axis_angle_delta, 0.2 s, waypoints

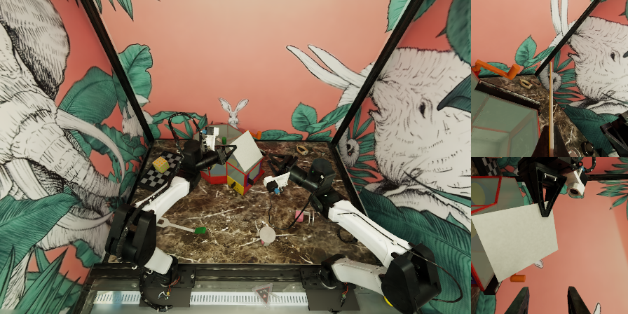R 338 -78 320, 66 75 -1, 2 0 100, 36. L 405 64 307, 56 -83 -5, -63 -46 62, 3. Camera -122 58 874, 65 0 -76, 1 -100 1

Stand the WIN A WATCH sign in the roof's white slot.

right position: -0.5 0.2 0.8; rotation: 0.06 -0.71 0.70 1.1; gripper: 3.5
left position: -0.4 -0.1 1.7; rotation: -0.61 0.79 0.01 32.3; gripper: 0.0
